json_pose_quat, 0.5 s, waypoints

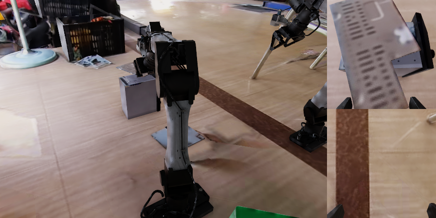R 276 -383 319, 49 -2 -87, -1 -100 1, 95. L 457 211 245, 69 -4 -72, -5 -100 0, 65. Camera -335 581 611, 73 -43 -53, -50 -87 0
{"right": {"position": [0.276, -0.383, 0.319], "rotation": [0.006, 0.967, -0.005, 0.253], "gripper": 0.095}, "left": {"position": [0.457, 0.211, 0.245], "rotation": [0.009, 0.927, -0.025, 0.374], "gripper": 0.065}}

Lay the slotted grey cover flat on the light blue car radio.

{"left": {"position": [0.484, 0.217, 0.217], "rotation": [0.008, 0.928, -0.024, 0.372], "gripper": 0.025}}
